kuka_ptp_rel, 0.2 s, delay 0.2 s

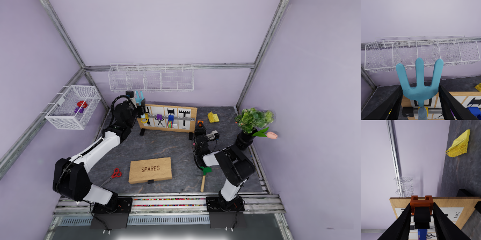R joints 28 98 31 67 35 90, 416 -195 178, 99 -13 1, 1 0 -100, 38. L joints -19 86 67 16 -13 1, 479 175 342, 99 -11 -6, -11 -99 -3, 65. Camera -120 -66 886, 63 0 -77, -1 -100 -1

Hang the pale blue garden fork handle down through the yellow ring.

R: PTP_REL {A1 0.12, A2 0.74, A3 0.92, A4 -0.22, A5 0.08, A6 0.00}
R: GRIP(34.9)
L: GRIP(58.2)
